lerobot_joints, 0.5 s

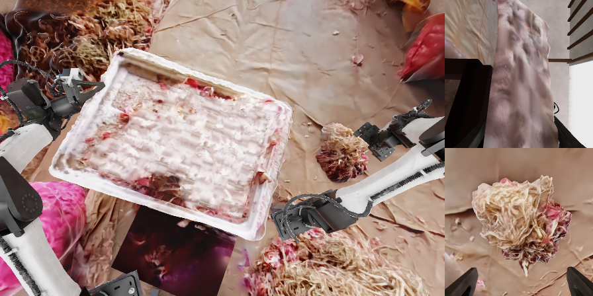R joints -72 135 69 -10 0 0, 132 -704 217, 8 -22 -97, -95 -32 0, 94. L joints -1 153 108 16 80 -62, 559 137 414, 13 -99 -8, 1 -8 100, 64. Camera 131 -56 1015, 22 -13 -97, -36 -93 4
{"right_j1.pos": -71.6, "right_j2.pos": 135.4, "right_j3.pos": 68.8, "right_j4.pos": -10.2, "right_j5.pos": -0.1, "right_j6.pos": -0.1, "right_grip.pos": 100, "left_j1.pos": -0.7, "left_j2.pos": 152.5, "left_j3.pos": 108.4, "left_j4.pos": 15.5, "left_j5.pos": 80.3, "left_j6.pos": -61.6, "left_grip.pos": 68}

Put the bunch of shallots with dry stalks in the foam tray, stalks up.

{"right_j1.pos": -71.5, "right_j2.pos": 147.4, "right_j3.pos": 76.1, "right_j4.pos": -5.5, "right_j5.pos": -0.1, "right_j6.pos": -0.4, "right_grip.pos": 100, "left_j1.pos": -0.7, "left_j2.pos": 157.5, "left_j3.pos": 109.1, "left_j4.pos": 20.1, "left_j5.pos": 80.2, "left_j6.pos": -61.6, "left_grip.pos": 24}
